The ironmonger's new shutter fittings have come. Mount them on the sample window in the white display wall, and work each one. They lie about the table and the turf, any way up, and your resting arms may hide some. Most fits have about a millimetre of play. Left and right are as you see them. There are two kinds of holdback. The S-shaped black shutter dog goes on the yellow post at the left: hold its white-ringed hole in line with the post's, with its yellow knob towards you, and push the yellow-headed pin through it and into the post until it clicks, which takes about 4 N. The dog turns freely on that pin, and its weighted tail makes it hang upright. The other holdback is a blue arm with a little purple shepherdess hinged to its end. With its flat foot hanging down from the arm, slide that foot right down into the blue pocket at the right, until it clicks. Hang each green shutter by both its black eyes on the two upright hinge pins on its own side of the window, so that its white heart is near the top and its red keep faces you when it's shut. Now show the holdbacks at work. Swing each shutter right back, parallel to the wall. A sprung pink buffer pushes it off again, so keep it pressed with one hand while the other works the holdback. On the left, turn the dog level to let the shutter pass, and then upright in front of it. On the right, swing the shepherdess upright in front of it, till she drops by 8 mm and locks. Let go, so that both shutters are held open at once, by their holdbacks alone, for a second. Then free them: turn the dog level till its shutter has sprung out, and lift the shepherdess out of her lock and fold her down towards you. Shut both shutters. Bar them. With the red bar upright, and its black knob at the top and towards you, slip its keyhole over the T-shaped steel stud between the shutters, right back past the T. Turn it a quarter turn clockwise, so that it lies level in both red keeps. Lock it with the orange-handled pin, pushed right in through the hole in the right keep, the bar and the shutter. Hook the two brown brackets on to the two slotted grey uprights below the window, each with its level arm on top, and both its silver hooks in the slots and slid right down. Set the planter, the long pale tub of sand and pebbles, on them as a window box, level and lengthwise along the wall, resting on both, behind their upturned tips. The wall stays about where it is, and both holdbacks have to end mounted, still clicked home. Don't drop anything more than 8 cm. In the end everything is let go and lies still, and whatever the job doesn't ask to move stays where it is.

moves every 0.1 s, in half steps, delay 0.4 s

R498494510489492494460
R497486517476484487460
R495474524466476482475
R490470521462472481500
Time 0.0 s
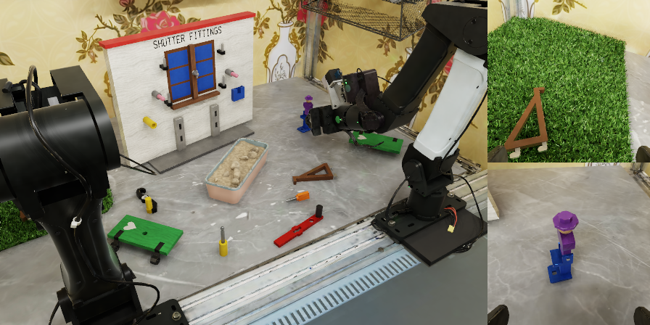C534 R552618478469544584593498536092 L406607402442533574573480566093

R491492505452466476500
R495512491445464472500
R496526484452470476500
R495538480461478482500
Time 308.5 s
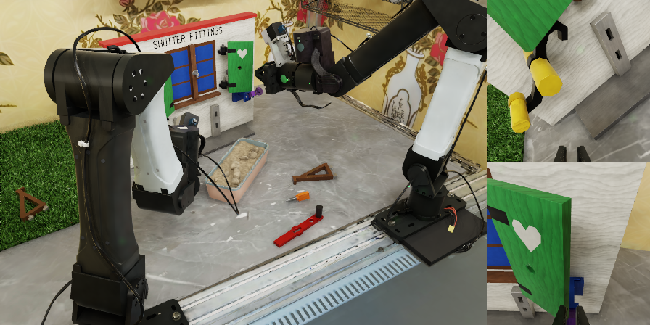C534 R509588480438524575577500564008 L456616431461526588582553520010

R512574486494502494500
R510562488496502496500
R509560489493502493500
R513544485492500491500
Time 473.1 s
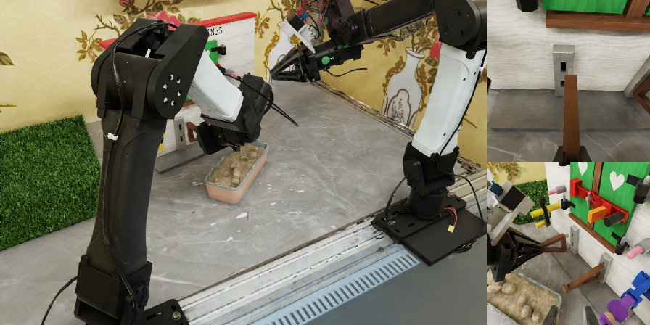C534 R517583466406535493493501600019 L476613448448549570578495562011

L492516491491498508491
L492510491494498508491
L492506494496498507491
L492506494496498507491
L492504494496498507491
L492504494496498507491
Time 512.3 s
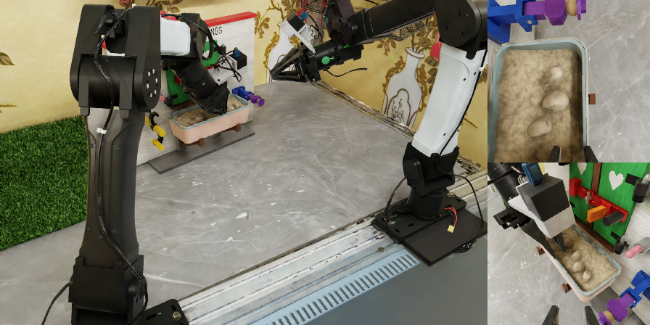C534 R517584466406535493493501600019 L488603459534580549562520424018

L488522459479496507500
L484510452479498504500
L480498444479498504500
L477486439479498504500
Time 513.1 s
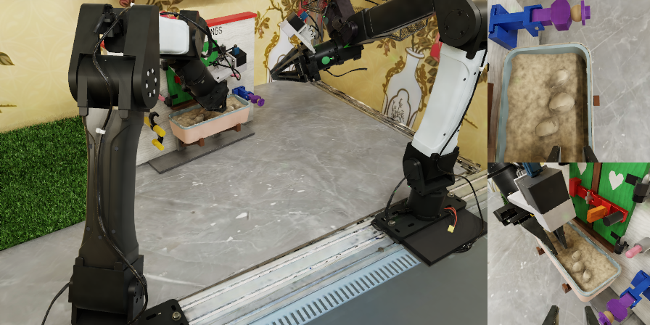C534 R517584466406535493493501600019 L487600459534579551562522424018

L508492387472498502500
L514512382469498502500
L515532389467498503500
L511548407466496505500
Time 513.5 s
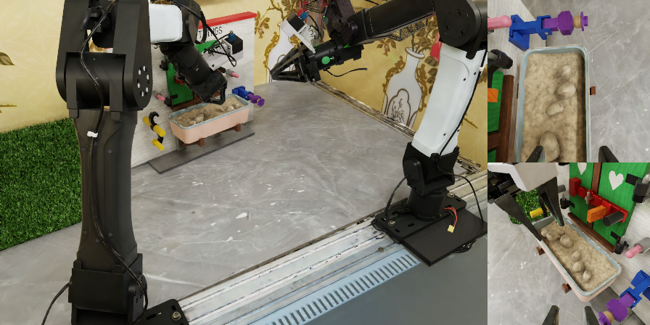C534 R517584466406535493493501600019 L486592455534578552562524425040

L505550418466494505500
L500548425469492505500
L499546424469492505500
L498542425470492506500
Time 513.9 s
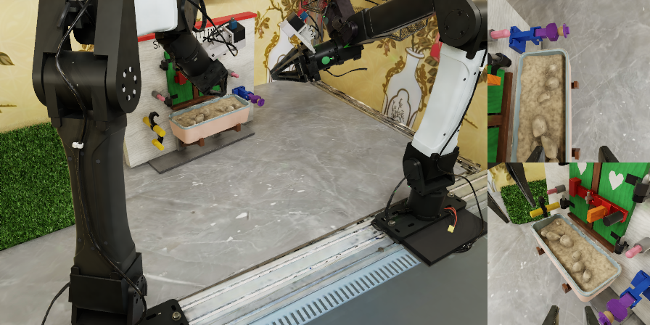C534 R517584466406535493493501600019 L488584445536577553560524424040

L497538431472492505500
L496542432470492506500
L496546432470492506500
L495548431469492508500
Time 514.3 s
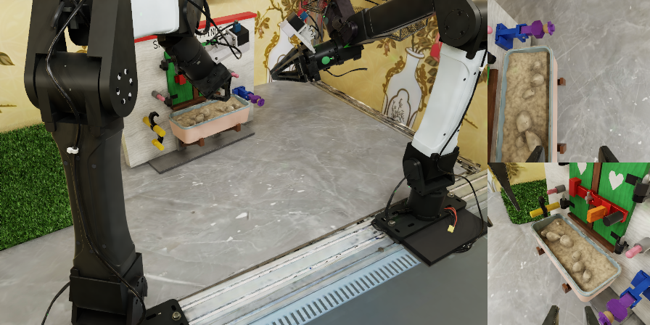C534 R517584466406535493493501600019 L490584441536577552560523424040

L493550435470492509500
L490548443470492509500
L489550447472492508500
L487552449472492508500
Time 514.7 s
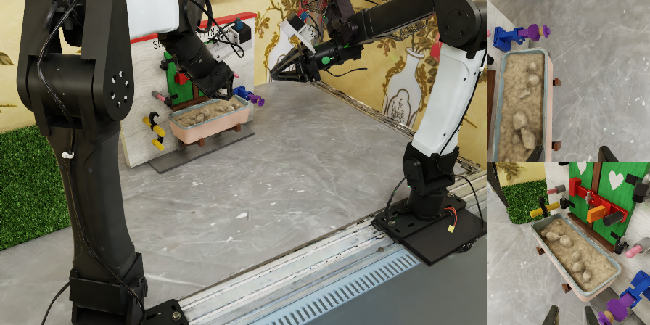C534 R517584466406535493493501600019 L491583439537577552560523424040

L487552449472492508500
L488548450472492508500
L488546453472492508500
L488546453472494508500
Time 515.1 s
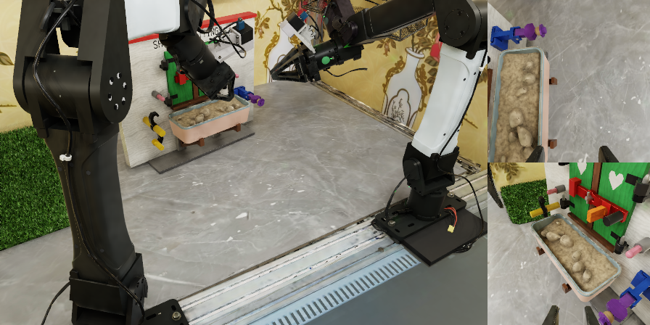C534 R517584466406535493493501600019 L492583437536577552560523424040

L488546453472494508500
L488546453472494508500
L488546453473494506500
L488546453473494506500
L490544454474494508500
L490540457476494506500
L490540457476494506500
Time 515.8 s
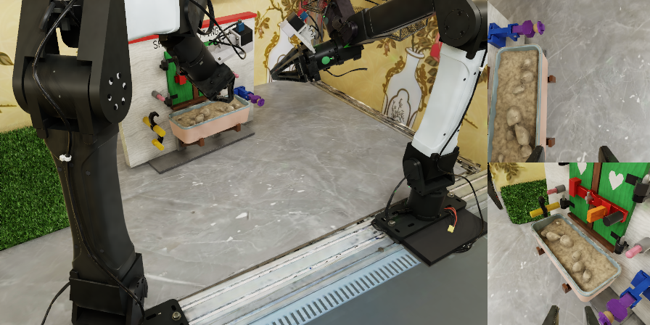C534 R517584466406535493493501600019 L491583437536578551561522424040

L491540459476494506500
L491540459476496506500
L491538459476496506500
L491538459476496506500
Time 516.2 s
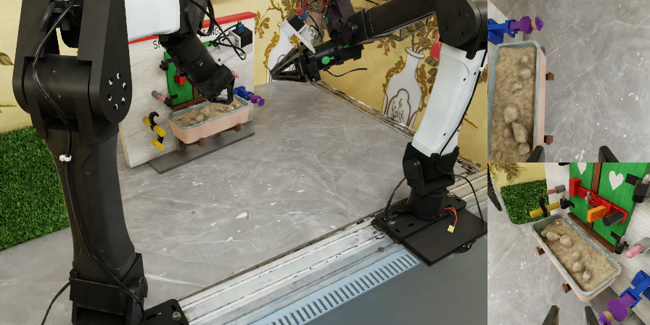C534 R517584466406535493493501600019 L491584436535579550561521424040

L491538459479496507500
L492536460479496507500
L492536460479496507500
L492536460479496507500
L491536462479496507500
L491536462479496507500
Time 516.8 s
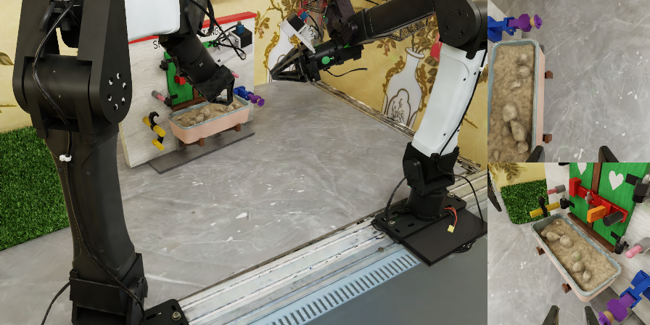C534 R517584466406535493493501600019 L491584436535579550561521424040

L491536462479496507500
L491536462479496507500
L491536462479496507500
L492534463480496505500
L494526470484496504500
L495514480489498503500
L498506486493498501500
L497504489
L499502490
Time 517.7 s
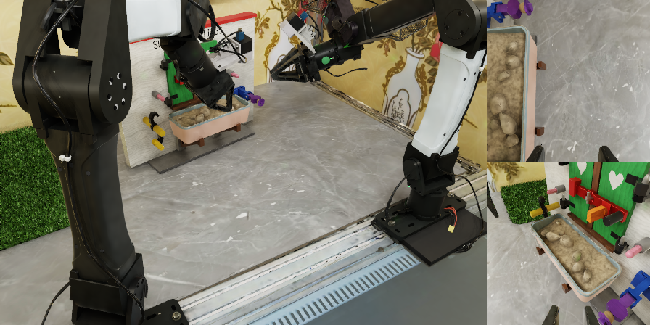C534 R517584466406535493493501600019 L490587433533583546562518423040

L499502490
L499502490
L499502490
L497502491
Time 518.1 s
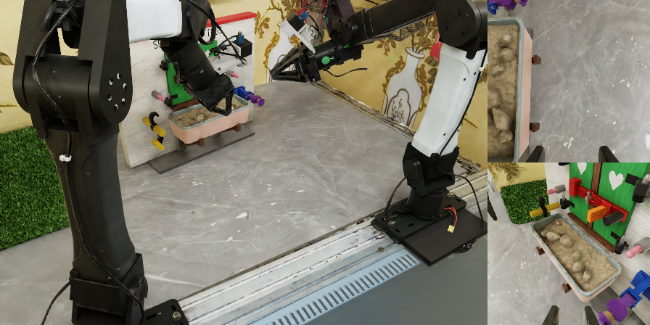C534 R517584466406535493493501600019 L490588432532584544562516423040

L499502493
L500502494
hold
hold
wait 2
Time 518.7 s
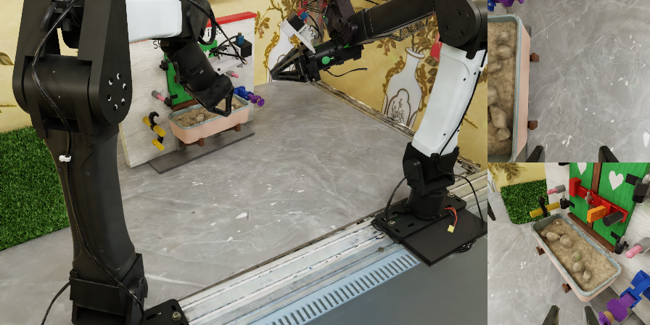C534 R517584466406535493493501600019 L490589431532584543562516423040

hold
hold
hold
hold
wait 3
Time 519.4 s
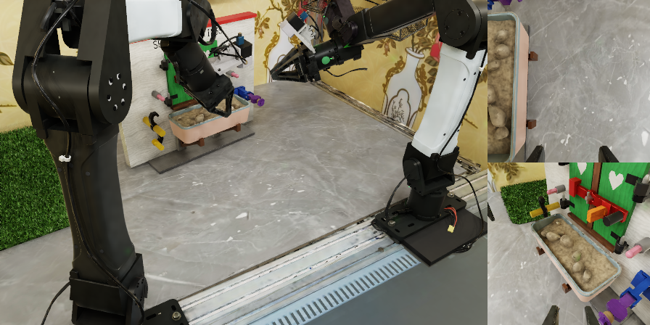C534 R517584466406535493493501600019 L490589431532584543562515423040

hold
hold
hold
hold
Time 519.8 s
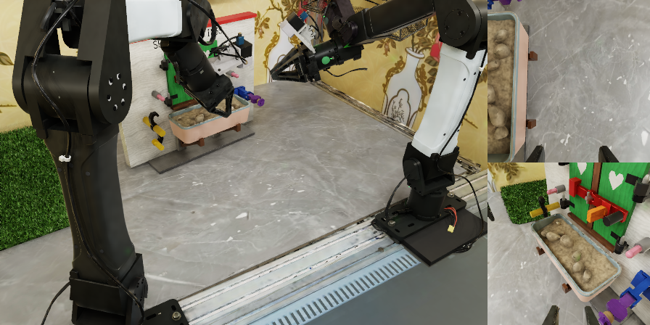C534 R517584466406535493493501600019 L490589431532585543562515423040

done
